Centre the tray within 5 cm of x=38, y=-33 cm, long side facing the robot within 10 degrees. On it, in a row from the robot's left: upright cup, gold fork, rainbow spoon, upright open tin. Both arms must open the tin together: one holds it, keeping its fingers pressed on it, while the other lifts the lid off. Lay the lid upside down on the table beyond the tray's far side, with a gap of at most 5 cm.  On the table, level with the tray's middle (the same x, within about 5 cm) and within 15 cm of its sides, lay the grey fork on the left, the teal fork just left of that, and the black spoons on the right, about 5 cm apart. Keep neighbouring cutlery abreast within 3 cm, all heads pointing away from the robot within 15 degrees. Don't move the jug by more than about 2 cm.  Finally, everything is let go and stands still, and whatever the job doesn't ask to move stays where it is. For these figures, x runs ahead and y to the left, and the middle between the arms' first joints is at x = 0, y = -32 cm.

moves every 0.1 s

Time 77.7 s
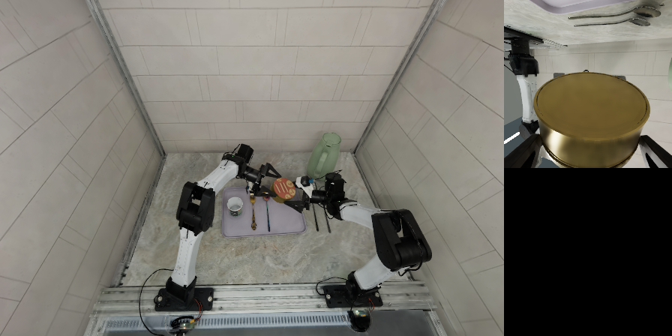C550 R541685372408525529471504404089 L533675374591529471531499595091

L504479497
L503482497
L502485498
L502486499
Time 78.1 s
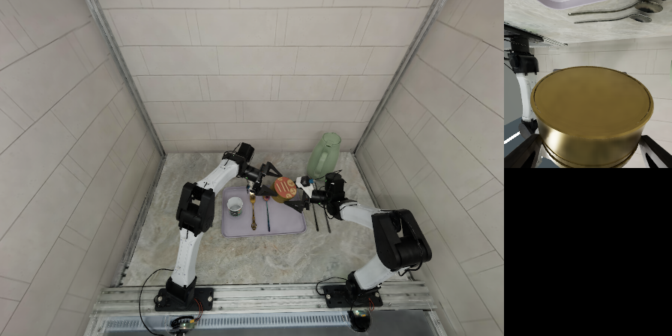C550 R541685372408525529471504404089 L534674373591529471531499595091

L502486499
L502487499
L501489499
L499493499
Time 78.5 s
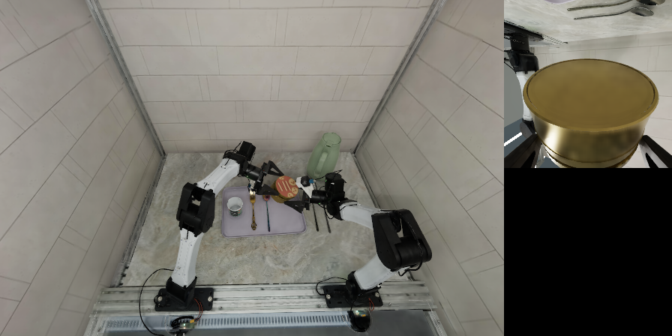C550 R541685371407525529471504404089 L535671373591529470532497595091

L498496501
L498498501
L498499502
hold
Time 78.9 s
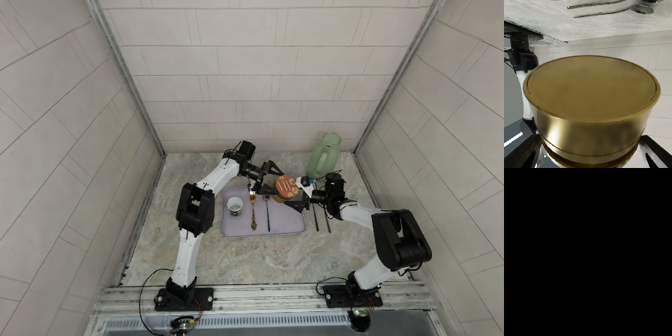C550 R541685371407525529471504404089 L535670372591529470532497595091

hold
hold
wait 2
R508512498498501498500 L493499501499499500500
R516522495497502496500 L486497501499498501500
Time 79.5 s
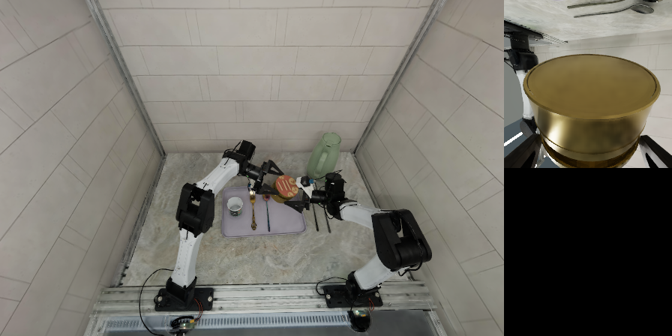C550 R541685372408525529471504404089 L535670373591529470532497595091

R525541496492507489500 L475494508505496501500
R531558496487511482500 L468491514511494501500
R528564500485513479500 L471497524528496501500
R526564503486513477500 L479508532543498502500
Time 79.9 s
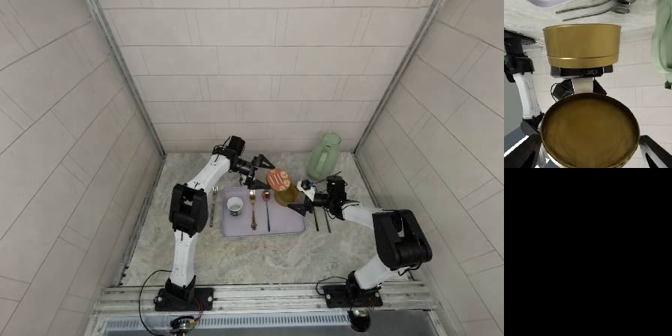C550 R547695372414539534464503407089 L526666378593531480526484595091

R518557505491510483500 L487521535550501504500
R512547507496507490500 L491528538554502505500
R507539504499503495500 L492529539555502507500
R504535500499501498500 L490528541556502508500
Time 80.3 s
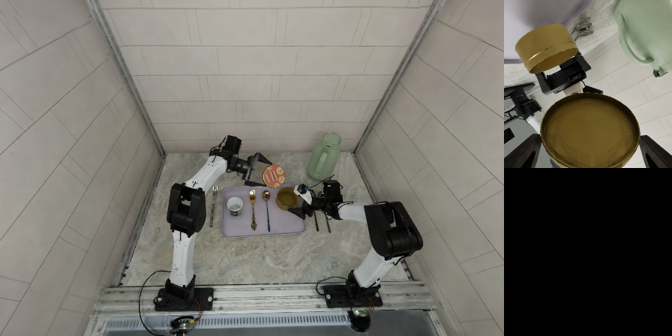C550 R550708374421549536459502409089 L523673386591540494530445578091

R504530496 L487524543557502509500
R504526495498501499500 L485519544558502510500
R504523494 L484517543558502511500
R504522494497501499500 L483515543559502513500
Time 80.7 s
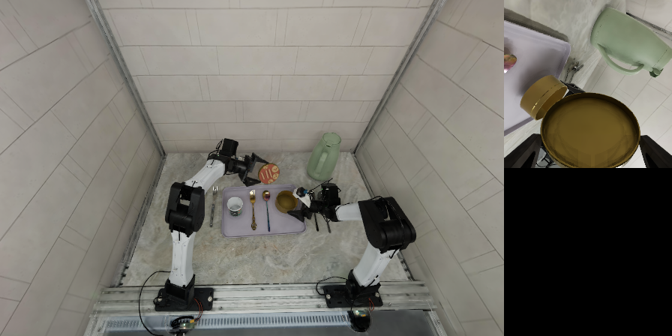C550 R550713374421549536460502409089 L519681396588546512537418543091

R504521492495501499500 L482513542559501515500
R505518491494501498500 L481511543559501516500
R505515491495501499500 L478509542559500518500
R504514491495501499500 L477506542559500519500
